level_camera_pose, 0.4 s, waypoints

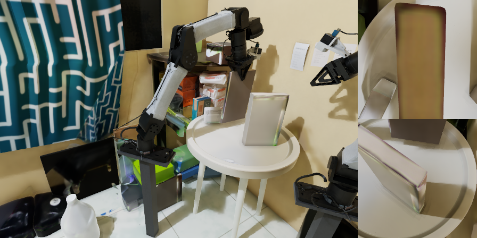R 449 203 652, -47 68 56, 78 2 62, 61. L 265 258 875, 24 96 14, 51 0 -86, 19. Camera 987, 0 47 88, 100 -1 0
R612551413453568556578502562061 L566565469524596514551500414019

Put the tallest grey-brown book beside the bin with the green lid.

R612551413453568556578503562061 L569562469529594517549500413000
